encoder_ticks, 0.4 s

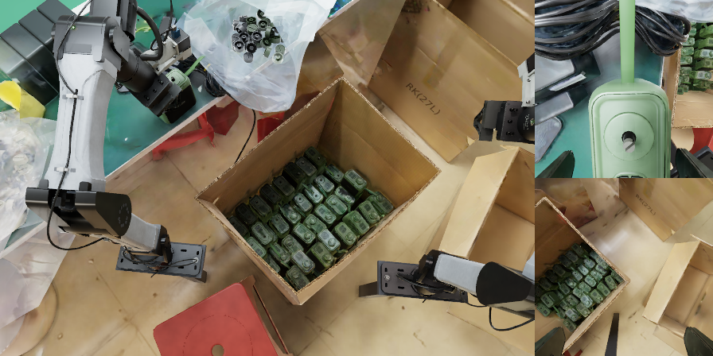R joints -12 76 99 -85 -5 -12, 267 -362 876, 47 -2 -88, 0 -100 2, 92. L joints 2 89 104 -90 10 40, 300 297 837, 26 -17 -95, -63 -77 -4, 79. Camera -99 47 1487, 34 3 -94, 9 -100 0
1907,2914,3172,1080,1990,1913,92,2067,3058,3228,1028,2160,2500,79

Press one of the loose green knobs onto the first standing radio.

1907,2914,3172,1080,1990,1913,92,2124,2949,3245,1031,2164,2428,80
